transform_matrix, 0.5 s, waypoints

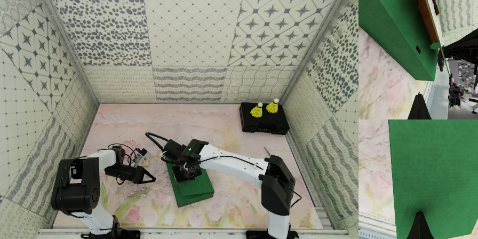R 210 32 116, 9 9 -99, 35 -93 -6, 0. L 212 166 93, -8 -90 -43, -31 -38 87, 0. Camera -109 49 882, 64 1 -77, 0 -100 0
right matrix: 0.932 0.352 0.085 0.210 0.344 -0.934 0.094 0.032 0.113 -0.058 -0.992 0.116; gripper: 0.000
left matrix: 0.946 -0.315 -0.081 0.212 -0.205 -0.384 -0.901 0.166 0.252 0.868 -0.427 0.093; gripper: 0.000

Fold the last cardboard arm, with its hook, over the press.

right matrix: 0.930 0.345 0.123 0.213 0.334 -0.937 0.101 0.037 0.150 -0.052 -0.987 0.114
left matrix: 0.946 -0.315 -0.080 0.212 -0.204 -0.382 -0.901 0.166 0.253 0.869 -0.426 0.094
